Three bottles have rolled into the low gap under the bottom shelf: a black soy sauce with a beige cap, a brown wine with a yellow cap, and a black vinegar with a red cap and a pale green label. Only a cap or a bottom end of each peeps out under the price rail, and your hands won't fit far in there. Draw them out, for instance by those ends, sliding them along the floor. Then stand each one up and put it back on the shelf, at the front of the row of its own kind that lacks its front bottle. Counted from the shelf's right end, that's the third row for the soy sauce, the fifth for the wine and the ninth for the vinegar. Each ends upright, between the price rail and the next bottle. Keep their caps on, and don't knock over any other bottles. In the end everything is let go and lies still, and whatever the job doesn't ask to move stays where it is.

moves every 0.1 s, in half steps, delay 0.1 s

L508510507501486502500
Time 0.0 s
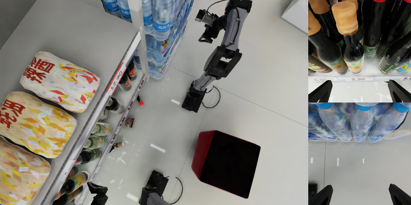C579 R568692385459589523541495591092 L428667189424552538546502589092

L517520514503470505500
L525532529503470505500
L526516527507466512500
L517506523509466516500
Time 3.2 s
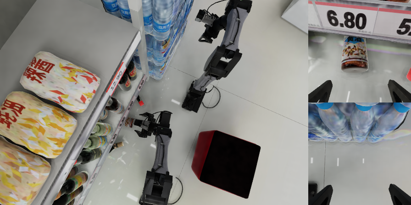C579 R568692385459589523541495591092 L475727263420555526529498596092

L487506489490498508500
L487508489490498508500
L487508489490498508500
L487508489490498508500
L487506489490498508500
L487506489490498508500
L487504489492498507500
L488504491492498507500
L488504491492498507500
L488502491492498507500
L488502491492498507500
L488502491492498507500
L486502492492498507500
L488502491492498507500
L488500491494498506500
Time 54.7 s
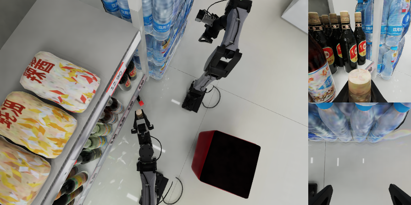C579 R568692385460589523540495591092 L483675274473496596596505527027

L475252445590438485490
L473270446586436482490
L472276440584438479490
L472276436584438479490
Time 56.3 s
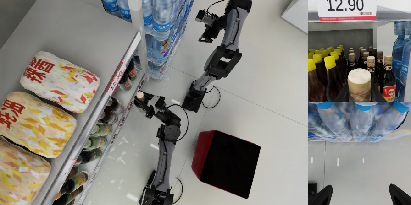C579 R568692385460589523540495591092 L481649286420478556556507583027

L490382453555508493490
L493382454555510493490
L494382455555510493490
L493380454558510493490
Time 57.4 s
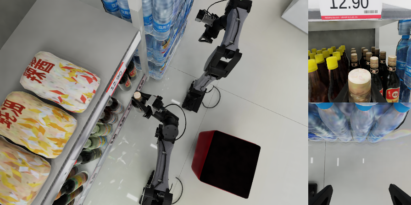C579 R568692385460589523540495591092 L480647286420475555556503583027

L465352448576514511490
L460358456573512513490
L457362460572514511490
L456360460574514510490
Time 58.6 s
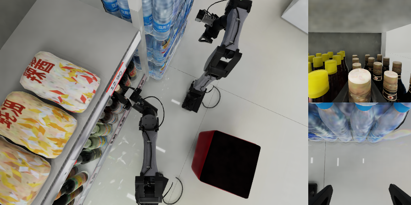C579 R568692385460589523540495591092 L459649295421468552555502584027

L480370452564512501490
L483370448565512498490
L483370448564510497490
L481370449566510496490
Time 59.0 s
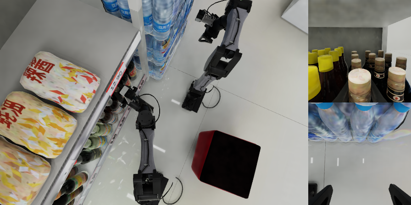C579 R568692385460589523540495591092 L455653298420472553555502583027

L483366448566508496490
L482362446569508497490
L483376452563506498490
L486392458554504498490
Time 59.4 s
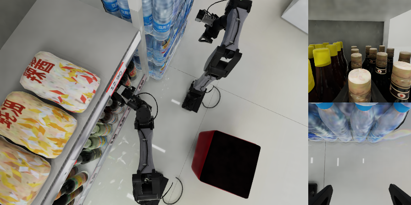C579 R568692385460589523540495591092 L453657299419476554555501583027

L489390458553502501490
L490390457553502501490
L490390457553502501490
L490388457553502501490
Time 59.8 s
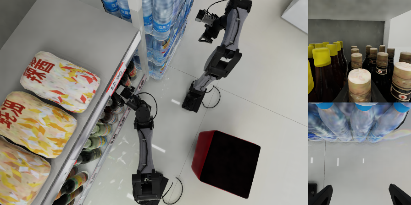C579 R568692385460589523540495591092 L452657299419477554556501583027

L490388457553502501490
L490388457554502502490
L490388457556502502490
L489388456556502502490
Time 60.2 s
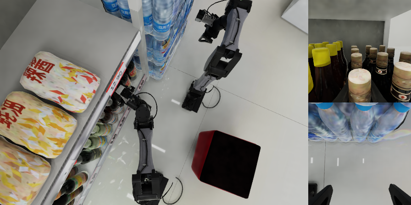C579 R568692385460589523540495591092 L452657299419477554556501583027

L494406464547502499490
L499424473538502499490
L497442479533502498490
L498458483527500499490
L497456481529500498525
L495456482529500498525
L495456482529500498522
L494460481526498497500
L492462481526498497500
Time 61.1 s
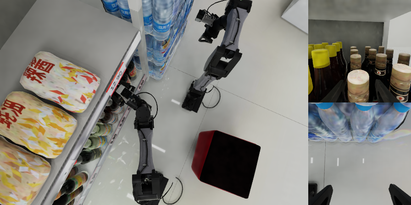C579 R568692385460589523540495591092 L453656299420476554556500583051

L492464481526498497500
L492464481526498497500
L492466481524498498500
L513468452526494497500
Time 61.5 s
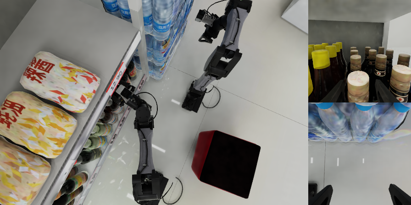C579 R568692385460589523540495591092 L453655299420476554556500583051

L532468425527488495500
L555480408524488494500
L572480399521490493500
L578496409518498490515
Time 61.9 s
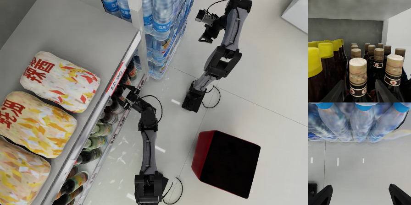C579 R568692385460589523540495591092 L462659294419477555556501583051

L574522423510504485515
L552548437502508478508
L534564450495510473500
L518572458492514468500
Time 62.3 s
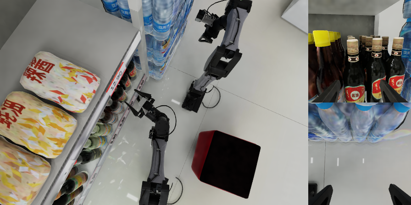C579 R568692385460589523540495591092 L474666288422484561561503579065

L518580465490518465500
L520592471487522464500
L529600477485524465500
L531604481484526463500
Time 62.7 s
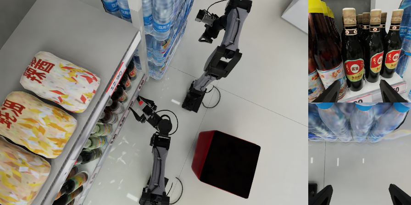C579 R568692385460589523540495591092 L478682284428505569569504572065

L533602484484526463500
L534598484484526463500
L535594485484526463500
L523584492488522466500
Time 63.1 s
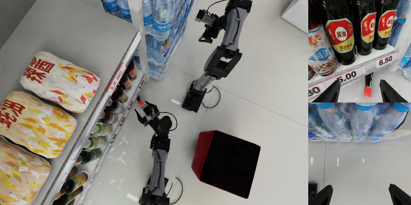C579 R568692385460589523540495591092 L483699283439525575578505562065

L510574497494516469500
L501568506499510478500
L494572510500504484500
L490578515501502490500
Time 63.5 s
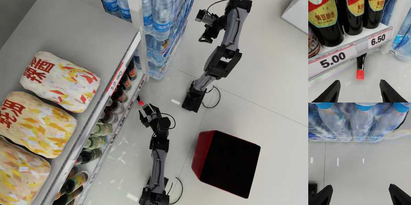C579 R568692385460589523540495591092 L487713283452541577585503552065

L487566518507500492500
L481560520508498493500
L476560518505498497500
L478534514510496497500
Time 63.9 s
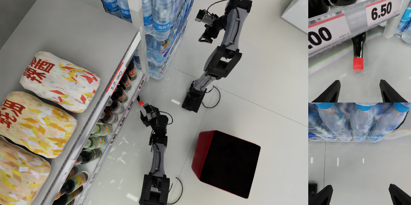C579 R568692385460589523540495591092 L487727284454548575587506550065

L481506511513496500500
L485478510520494498500
L485472510520494498500
L483476507518494499500
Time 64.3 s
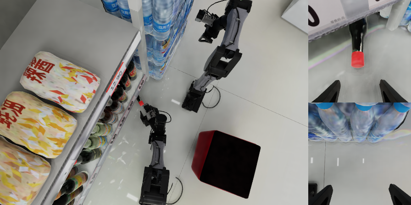C579 R568692385460589523540495591092 L487733284455551573587507549065

L483476507518494499500
L483476507518494499500
L483476507518494499500
L483476507518494499500
L485478506518494499500
L488478507515496499500
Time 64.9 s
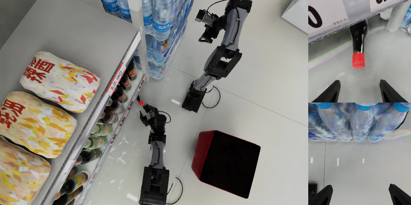C579 R568692385460589523540495591092 L486732284455549574587505550065

L493478508513496500500
L496480509512496500500
L495482507509496500500
L497482506509498500500
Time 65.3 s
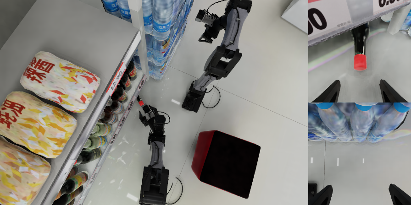C579 R568692385460589523540495591092 L485732284454548575586504550065

L497482506509496500500
L497482506509496500500
L495482507509496500500
L497482506509498500500
L497482506509498500500
L497482506509496500500
L497482506509496500500
L497482506509498500500
L497482506509498500500
L495482507509496500500
L490490531511502499490
L484496554512506500490
L474504569512506500494
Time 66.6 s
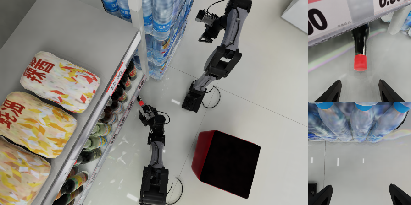C579 R568692385460589523540495591092 L484733285454548575586504550056

L473502576512504500500
L472496574513502500500
L470496571513500500500
L481490553513500500500
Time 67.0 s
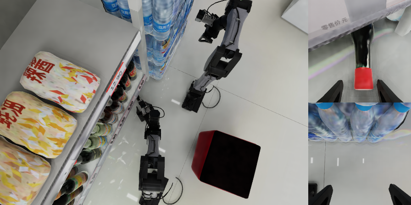C579 R568692385460589523540495591092 L478738294454549574586505550056

L493484538513502500500
L502476529513502500500
L504474528513502500500
L503476526512502498500
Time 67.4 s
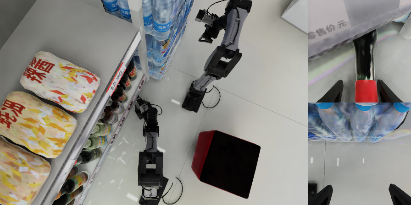C579 R568692385460589523540495591092 L476740295454549574586505551056

L503476526512502498500
L503476526512502500500
L502476524512502500500
L502476524512502500500
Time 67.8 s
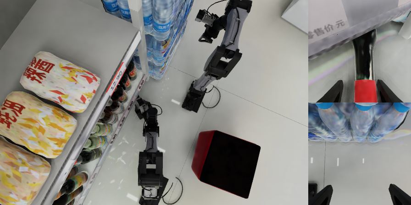C579 R568692385460589523540495591092 L477740295454549574586505550056

L502476524513500500500
L502474524513500500500
L502476524512500498500
L502476524512500498500
L502476524512500498500
L502476524512500498500
L502476524512500498500
L502476524512500498500
L503480521511500499500
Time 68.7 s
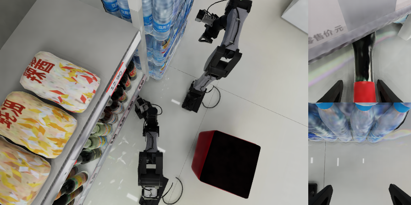C579 R568692385460589523540495591092 L477739296454548575586504550056

L500488513506500499500
L501496506
hold
hold
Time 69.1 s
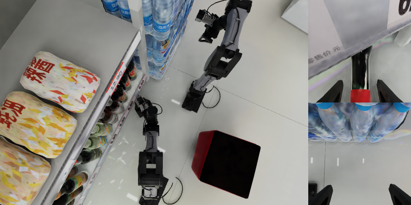C579 R568692385460589523540495591092 L477736298454545577586503550056

L501500502502500499460
L501500502502500499460
L501500502502500499463
L500500500502500499473
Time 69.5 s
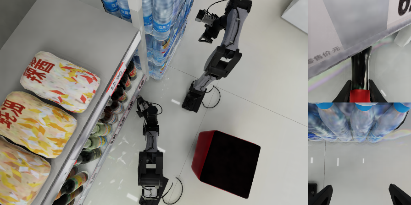C579 R568692385460589523540495591092 L477736298454545577587502550027

L500502500502500499473
L501502502502500499473
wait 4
L517508461486498492490
L535514422471498484490
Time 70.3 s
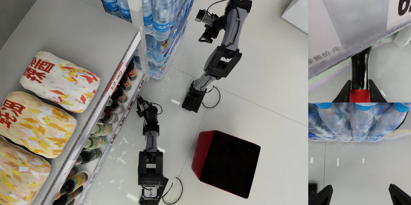C579 R568692385460589523540495591092 L477736298454545577586502550027

L549516386459496479490
L556516357450494479490
L562518354448490480490
L559524354449488482490
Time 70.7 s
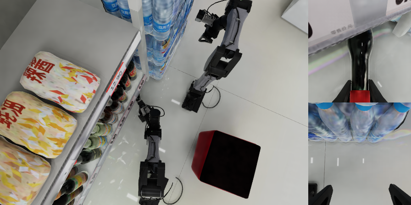C579 R568692385460589523540495591092 L482734289458556571585499552027

L557522362450482484490
L553518364451476486490
L552514371452472487490
L553504380455468488490
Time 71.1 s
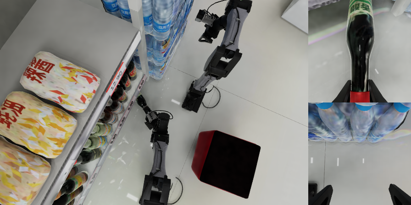C579 R568692385460589523540495591092 L495735275461571559581497558027

L556506385455466488490
L558514386450462488490
L565518389449462487490
L569526394446460484490
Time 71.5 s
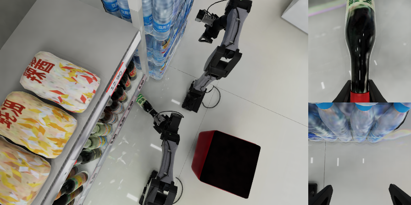C579 R568692385460589523540495591092 L507732270461580546572495569027

L575528391445462482490
L577526387444462481490
L585526385444462476490
L589524383443464474490
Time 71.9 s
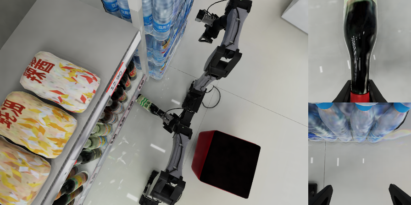C579 R568692385460589523540495591092 L519732269463586535561494579027

L590520394445472475490
L589514404451478477490
L559510413457486485490
L530506417463490491490
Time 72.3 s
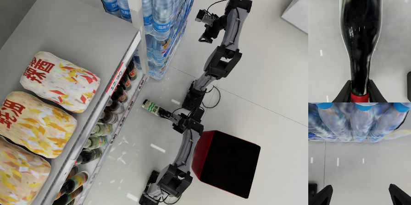C579 R568692385460589523540495591092 L533735266471593522551496586027

L506502424469494497535
L495498432471496502535
L490496437475496505529
L484494445478498510500
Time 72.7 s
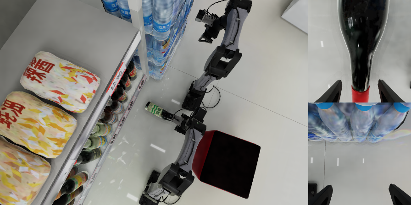C579 R568692385460589523540495591092 L538736262478597514548498588061

L481492449481500511500
L482492451482500512500
L480492452482502512500
L480490452482502512500
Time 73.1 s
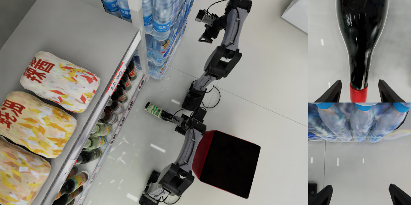C579 R568692385460589523540495591092 L538736262479597514547498588061

L480490452482502512500
L494450460485552510500
L508408468490602510500
L506400474496634509519
L500402479504646507519
L485432476507644508510
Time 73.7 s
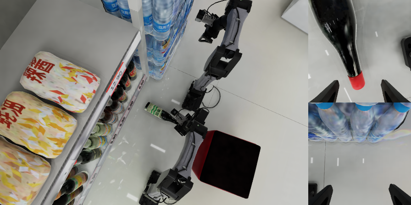C579 R568692385460589523540495591092 L541728262486597522578497563074

L477464474504642511500
L468480479504636511500
L469476481508634510500
L476472477508634507500
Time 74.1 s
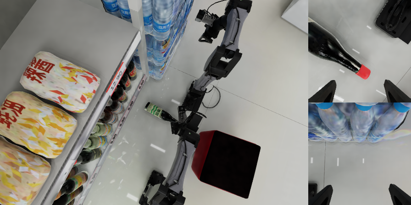C579 R568692385460589523540495591092 L537723261504596529600497496079

L480470472509634504500
L488480466505634504500
L494492455498634505500
L501502447493636504500
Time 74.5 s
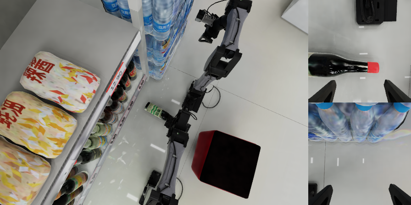C579 R568692385460589523540495591092 L533721262519594528581501441079

L500506441484636504500
L498510442481634503500
L494512435479632503500
L493510433480630502500
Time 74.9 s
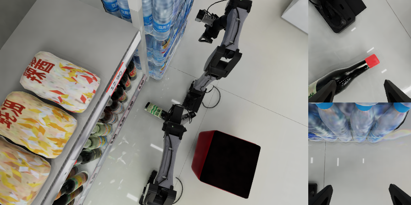C579 R568692385460589523540495591092 L533722263529595513533503405079

L492506436480628502500
L496504452485618501500
L498504462488608502500
L497510461488584502500
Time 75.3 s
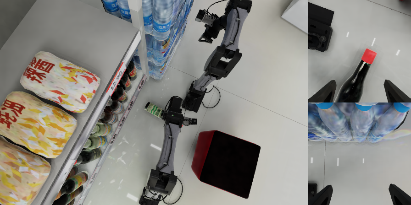C579 R568692385460589523540495591092 L533723265529596500483505402079

L495516457486564503500
L492512447481540503500
L492504447480524504500
L491498446480516504500
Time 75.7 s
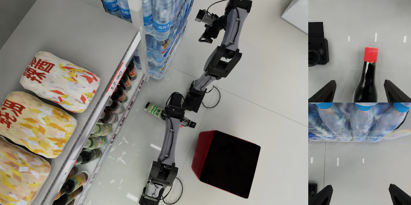C579 R568692385460589523540495591092 L533726267528596495457508410079

L491496446480510504500
L491496446478508505500
L491496446478506505500
L491496446477506504500
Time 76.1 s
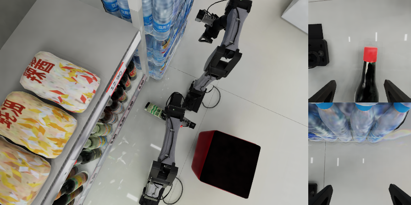C579 R568692385460589523540495591092 L533726267528596495454509412079

L491496446477506504500
L491496446478506505500
L492496447478504505500
L492496447478504505500
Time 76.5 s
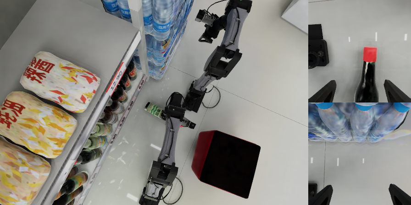C579 R568692385460589523540495591092 L533726267528596495453509412079

L492496447478504505500
L492496447478504505500
L492496447478504505500
L493496449480504504500
L492496456481504503500
L494496464485502501500
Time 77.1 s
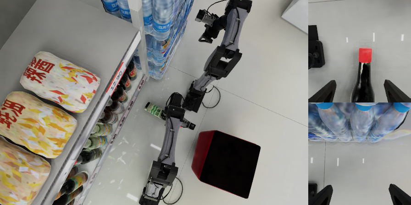C579 R568692385460589523540495591092 L533726264527596491453505412079

L494496469488502502500
L497496470488502502500
L497496470488502502500
L495496471488502502500
L496496472488502502500
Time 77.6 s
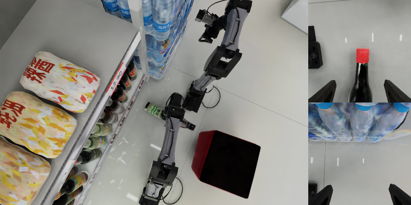C579 R568692385460589523540495591092 L532726264527596490452504412079

L496496472489502501500
L497498474489502501500
L496498472488502502500
L496498472488502502500
L510524472488504502486
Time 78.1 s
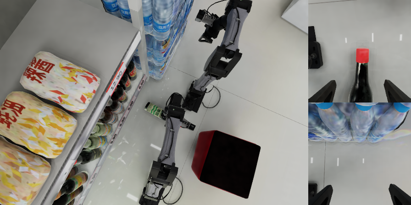C579 R568692385460589523540495591092 L532725264527596490452504412079

L522552470485506501486
L527572469485506501492
L532584467485506501500
L525580459483504502500
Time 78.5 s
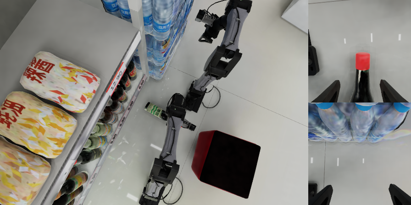C579 R568692385460589523540495591092 L535733262526596486449501414066

L516570455483500502500
L508548461486498503460
L505530468488496502460
L504516475489496501460
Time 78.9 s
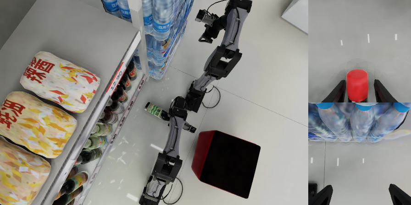C579 R568692385460589523540495591092 L537740260524596483448499415029

L502514474489496501471
L502514474489496501473
L502514474489496501473
L502514474489496501473
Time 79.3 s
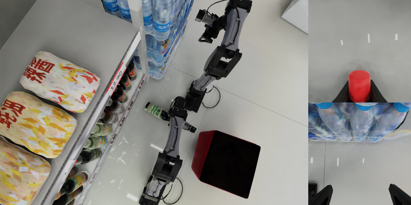C579 R568692385460589523540495591092 L537740260524596483448499415027

L502514474489496501490
L502514474489496501490
L501512472489498501490
L501512472489498501490
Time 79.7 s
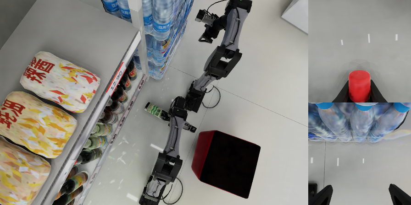C579 R568692385460589523540495591092 L537740260525596484449499414027

L501512472489500501490
L501512472489500501490
L504476466478496489490
L506438458469492476490
L515418478463480466490
L523402501465468460490
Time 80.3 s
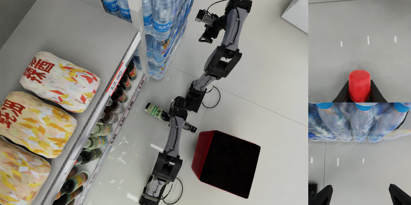C579 R568692385460589523540495591092 L538738259528594481450497414027

L528398530468458458490
L530400543470454457490
L529402553473452455490
L525400557477452453490
